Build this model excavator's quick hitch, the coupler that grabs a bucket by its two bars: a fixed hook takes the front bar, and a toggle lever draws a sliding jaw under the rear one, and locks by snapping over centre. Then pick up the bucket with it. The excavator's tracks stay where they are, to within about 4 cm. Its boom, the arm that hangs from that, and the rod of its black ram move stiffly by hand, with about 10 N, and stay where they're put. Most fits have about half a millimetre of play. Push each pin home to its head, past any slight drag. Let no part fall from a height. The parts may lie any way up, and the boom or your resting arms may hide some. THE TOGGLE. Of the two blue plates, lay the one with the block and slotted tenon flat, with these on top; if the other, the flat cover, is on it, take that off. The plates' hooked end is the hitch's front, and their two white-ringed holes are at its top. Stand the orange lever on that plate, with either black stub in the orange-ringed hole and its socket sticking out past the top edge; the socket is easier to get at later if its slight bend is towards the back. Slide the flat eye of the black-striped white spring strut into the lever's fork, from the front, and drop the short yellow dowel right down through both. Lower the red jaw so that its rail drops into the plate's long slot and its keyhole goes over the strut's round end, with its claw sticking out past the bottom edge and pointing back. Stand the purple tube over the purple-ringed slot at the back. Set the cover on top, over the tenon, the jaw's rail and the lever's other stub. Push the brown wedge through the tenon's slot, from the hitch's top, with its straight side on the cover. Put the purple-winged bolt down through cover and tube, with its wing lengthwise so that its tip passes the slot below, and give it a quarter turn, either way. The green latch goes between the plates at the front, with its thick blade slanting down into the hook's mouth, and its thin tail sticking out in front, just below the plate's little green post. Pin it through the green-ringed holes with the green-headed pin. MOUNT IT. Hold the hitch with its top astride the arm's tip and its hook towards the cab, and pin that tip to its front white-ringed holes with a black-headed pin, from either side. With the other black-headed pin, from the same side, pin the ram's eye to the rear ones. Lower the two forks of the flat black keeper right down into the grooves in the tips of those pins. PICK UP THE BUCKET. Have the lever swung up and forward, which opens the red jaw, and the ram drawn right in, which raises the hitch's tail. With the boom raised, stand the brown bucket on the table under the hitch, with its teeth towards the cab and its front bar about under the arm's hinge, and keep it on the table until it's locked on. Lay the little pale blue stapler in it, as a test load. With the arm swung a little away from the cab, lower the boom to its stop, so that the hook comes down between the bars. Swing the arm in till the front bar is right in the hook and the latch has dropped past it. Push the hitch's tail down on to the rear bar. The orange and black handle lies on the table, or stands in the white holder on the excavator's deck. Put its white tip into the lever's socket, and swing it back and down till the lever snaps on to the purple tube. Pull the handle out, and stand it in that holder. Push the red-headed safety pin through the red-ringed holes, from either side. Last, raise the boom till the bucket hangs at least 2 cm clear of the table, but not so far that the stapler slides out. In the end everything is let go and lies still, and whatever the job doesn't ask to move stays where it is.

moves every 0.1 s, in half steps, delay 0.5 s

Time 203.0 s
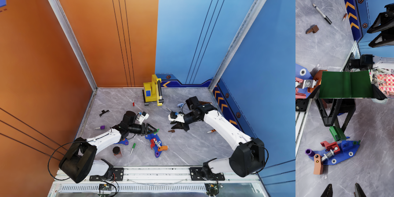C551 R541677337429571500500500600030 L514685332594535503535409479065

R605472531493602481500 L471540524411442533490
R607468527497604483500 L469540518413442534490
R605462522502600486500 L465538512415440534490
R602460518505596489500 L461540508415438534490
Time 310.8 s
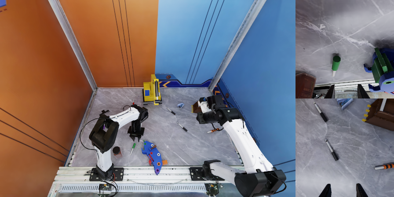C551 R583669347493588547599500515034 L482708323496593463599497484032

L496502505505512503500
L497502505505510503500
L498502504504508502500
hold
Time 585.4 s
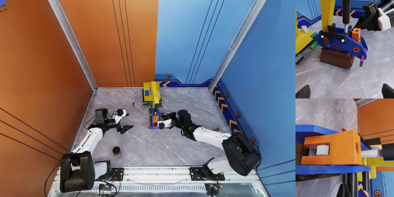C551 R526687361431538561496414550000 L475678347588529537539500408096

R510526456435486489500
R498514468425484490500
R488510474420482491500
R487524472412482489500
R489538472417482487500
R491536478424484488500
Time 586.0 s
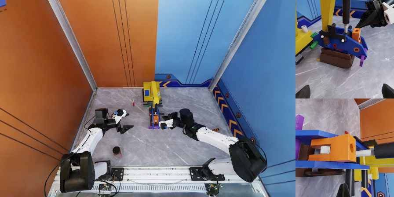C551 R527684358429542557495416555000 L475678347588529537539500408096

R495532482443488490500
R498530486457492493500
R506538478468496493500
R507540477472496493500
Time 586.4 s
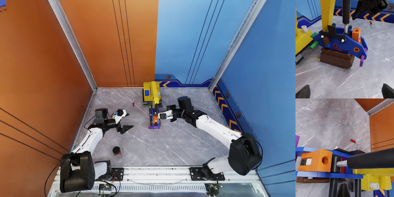C551 R523675361425555537489435575000 L475678347588529537539500408096

R508542479477498493500
R508540484478498494500
R507538486481498493500
R507536486483498494500
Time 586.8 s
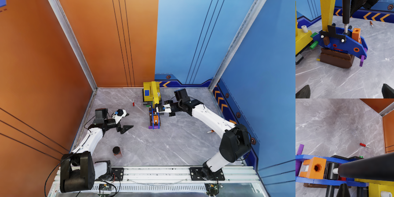C551 R521672363424561523485450585000 L475678347588529537539500408096

R506532487485498495500
R505520489490498497500
R503510493
R502504496
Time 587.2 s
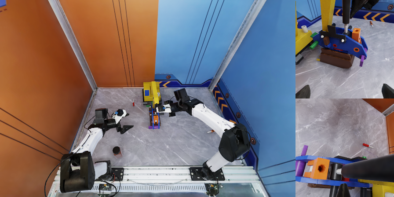C551 R521673362424562520484453587000 L475678347588529537539500408096

R501504498
hold
hold
hold
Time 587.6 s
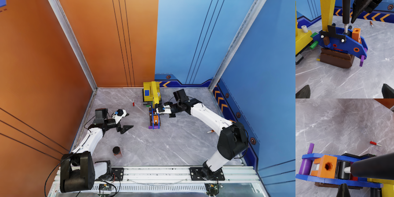C551 R522677360426565515483459590000 L475678347588529537539500408096

R493506505503502499500
R486508511504504502500
R480516508502502501500
R478524505
R482522496
R486516491
R494506486
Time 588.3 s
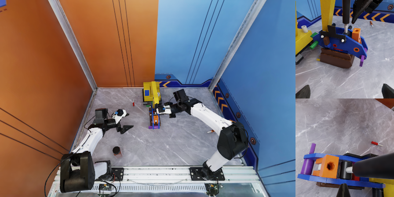C551 R522677360425565514483460590000 L475678347588529537539500408096

R497502479
R499500471
R499488471505504498500
R500480482509504500500
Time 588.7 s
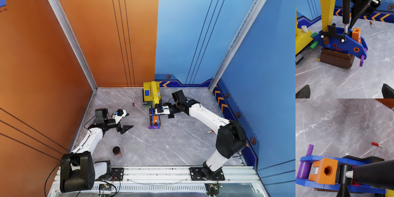C551 R520680361425565514482460590000 L475678347588529537539500408096

R498480495509504500500
R501486498507506499500
R502490501507506499500
R502490501507506499500
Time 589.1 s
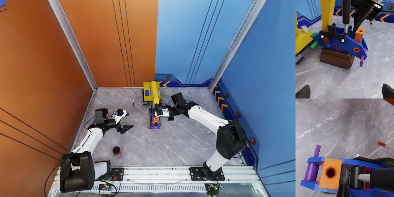C551 R519683357425566511482463591000 L475678347588529537539500408096

R500488500507504499500
R499488502507504499500
R499490502504502500500
R501494503
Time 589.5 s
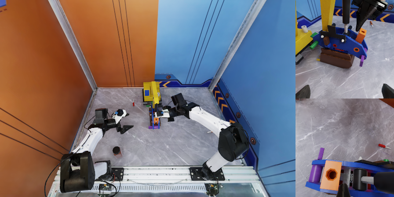C551 R519682355425565512481462591000 L475678347588529537539500408096

hold
hold
hold
R512496493496498498500
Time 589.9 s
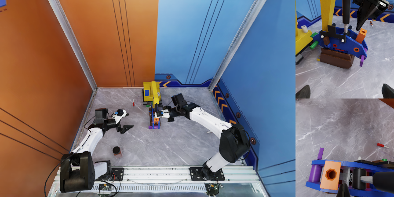C551 R519681355425565514482461590000 L475678347588529537539500408096

R524492483493496497500
R551476500487514500514
R573460524481530507507
R605462550472552511506
R619472562464566516500
R630480558457574521506
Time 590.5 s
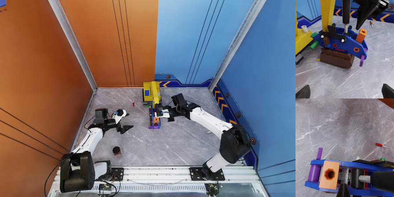C551 R519680355426566515483460590000 L475678347588529537539500408096

R633486551455578525506
R635488538456578528508
R636494527454578531505
R634498516455578534507
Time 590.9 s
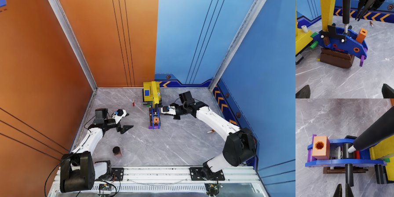C551 R533677361429566524501467594006 L475678347588529537539500408096

R635500509456578536505
R634500498460578541507
R633498491464578543505
R629504480464580543507
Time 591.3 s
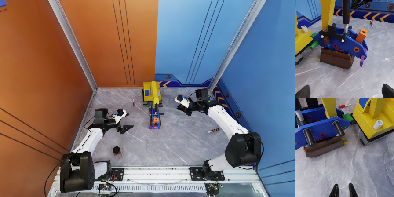C551 R556674371438565543545485588015 L475678347588529537539500408096

R625508476464580543505
R612524470460580541500
R603542465455580538500
R584564463446578534500
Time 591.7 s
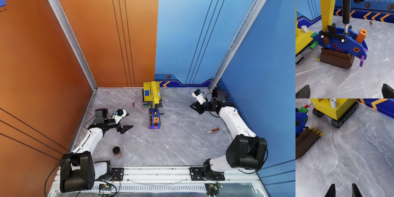C551 R581673375451566557580508560024 L475678347588529537539500408096

R571578463439578530500
R558594462432576525500
R556602458430578522500
R557592454432578516500
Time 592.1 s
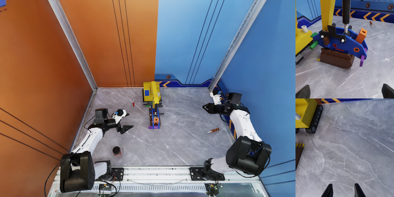C551 R603674372465568565593531518029 L475678347588529537539500408096

R556582452435578511500
R556572449437578505500
R556570443439578502500
R551564440442574496500
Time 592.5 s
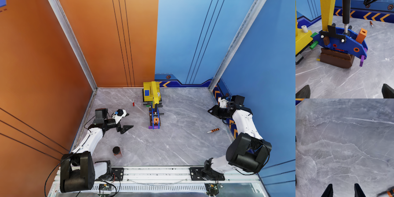C551 R613684367478580555586542473029 L475678347588529537539500408096

R547558438444570493500
R541546447452558493500
R536538453460548492500
R524526463469532494500
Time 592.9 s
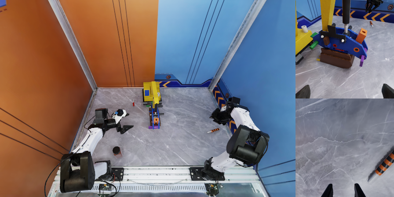C551 R619697361490594534566532432029 L475678347588529537539500408096

R517520473476520495500
R513512482483512498500
R510510485487506500500
R506508487488502501500
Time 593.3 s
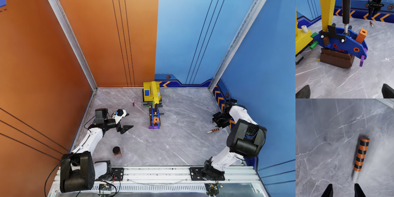C551 R625705354499599513541512410029 L475678347588529537539500408096

R504508487488502501500
R504508487488502501500
R504508487488500501500
R503508488490500502500
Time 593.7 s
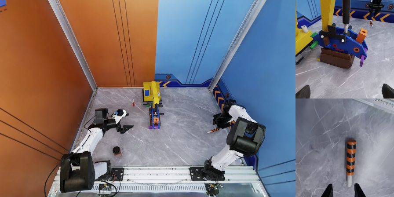C551 R627707353503600507531505405029 L475678347588529537539500408096

R503504490493500501500
R503502493
hold
hold
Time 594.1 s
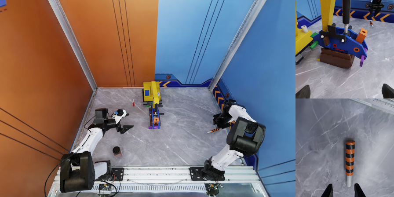C551 R627707352503600505530504405029 L475678347588529537539500408096

hold
hold
hold
R505510509504498497500
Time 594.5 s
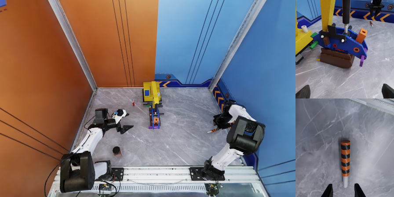C551 R628708351503600502529501404029 L475678347588529537539500408096

R510520516506498496500
R510538511506498496500
R505556503503500499500
R500560496
R500554496
R499542497500500500500
R497534496500500500500
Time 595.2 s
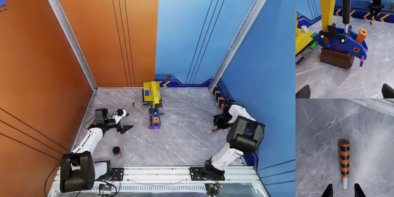C551 R628709352503600502530501404029 L475678347588529537539500408096

R496526494
R496520494
R496514494
R497512492
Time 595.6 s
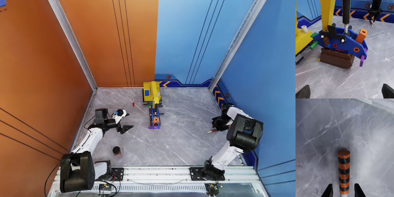C551 R629716351503600501529500404029 L475678347588529537539500408096

R495512491
R495512491
R496510494
R499504497
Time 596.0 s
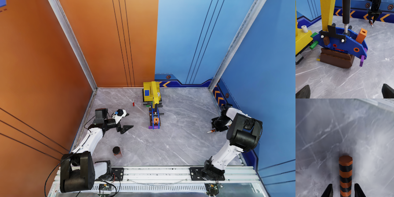C551 R629719352503600501529500404029 L475678347588529537539500408096

hold
hold
hold
hold
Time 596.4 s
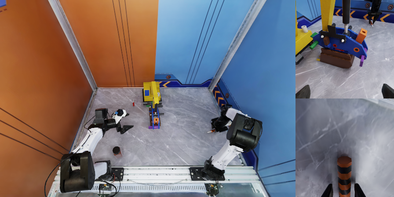C551 R629720351503600501529500404029 L475678347588529537539500408096

hold
R498500499500500500471
R498500499500500500471
R498500499500500500487
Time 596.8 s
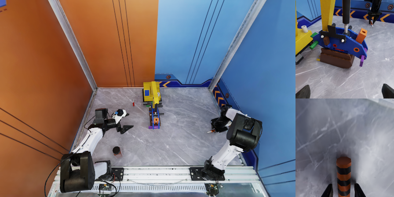C551 R629720351503600501529501404029 L475678347588529537539500408096

R500500500500500500487
R500500500500500500487
R495488493496498503490
R492476485494498504490
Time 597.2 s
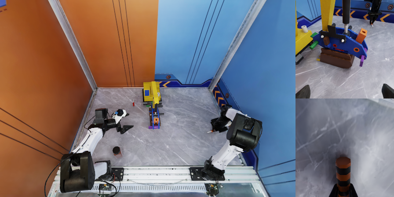C551 R629720351503600501529500404014 L475678347588529537539500408096

R490454517513492504490
R490434553533484505490
R483422583557474505490
R476418601575466505490
R465416605582458504490
R456418596585452503490
R450408594587446500490
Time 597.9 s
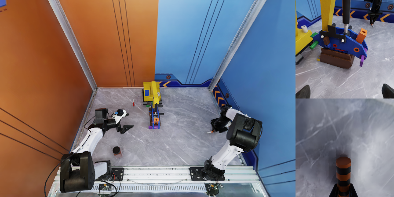C551 R628719350502600501531500405014 L475678347588529537539500408096

R450394591591444495490
R448378586596442490490
R443368577598440485490
R438360564598438481490
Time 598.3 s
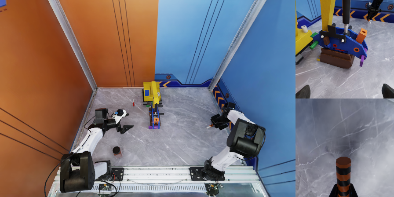C551 R625711359498596528544526414014 L475678347588529537539500408096

R436354551598436476490
R424354543595434473490
R414358536593432469490
R395368534588430469490
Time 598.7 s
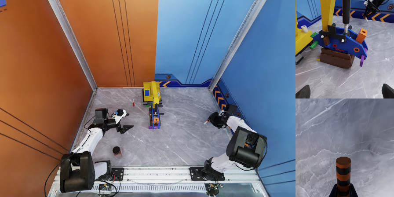C551 R617703366488581557561552440014 L475678347588529537539500408096

R377376530584426469490
R356384526580422472490
R346388521577420473490
R337396511577420477490
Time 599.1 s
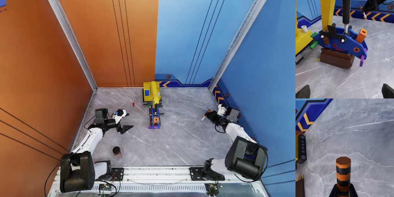C551 R609691370476557578576561479014 L475678347588529537539500408096

R336406499575420478490
R339412485575422483490
R340410472576424485490
R345408459580424490490
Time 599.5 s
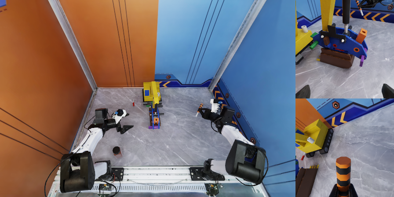C551 R592680374454537581582552523014 L475678347588529537539500408096

R348410447581424492490
R355410433583426498490
R360412422584426500490
R367414407584428505490
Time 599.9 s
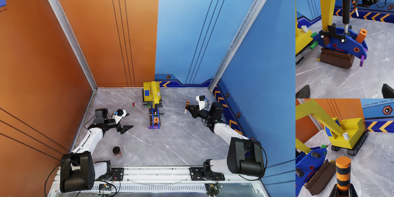C551 R567674374428522566569534563014 L475678347588529537539500408096

R376420398584428509490
R387428393578432513490
R399438392574436516490
R432464421554454513490
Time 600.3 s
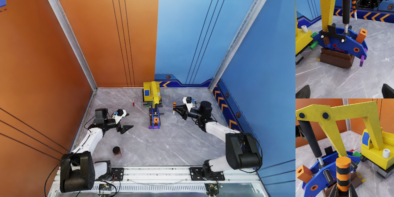C551 R543669366409511541542511590014 L475678347588529537539500408096

R461488452535472510490
R485490480522486506490
R494486488517492506490
R497480488513492504490
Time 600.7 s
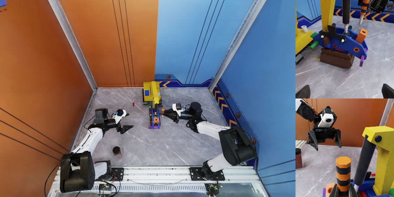C551 R523665351400501509508483598014 L475678347588529537539500408096

R497480488513492506490
R496482489511492505490
R496482489509494504490
R497486492507494503490
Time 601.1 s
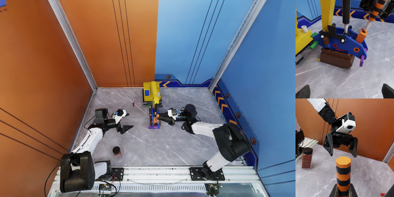C551 R517665345400498495496471596014 L475678347588529537539500408096

R498488495504496502490
R499490497
R497492501
R497492501
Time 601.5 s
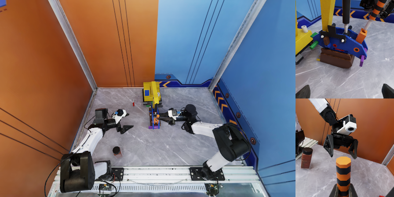C551 R517664344400497494495468595014 L475678347588529537539500408096

R497494501
hold
hold
hold
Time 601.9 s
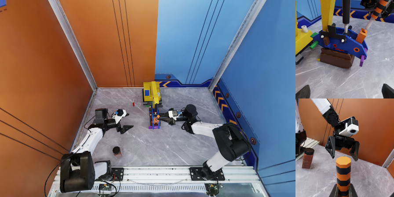C551 R517664343400496492493466594014 L475678347588529537539500408096

hold
R499502502502500501490
R502504501
R501508503
R500514504
R500516504
R501514503
R502510501
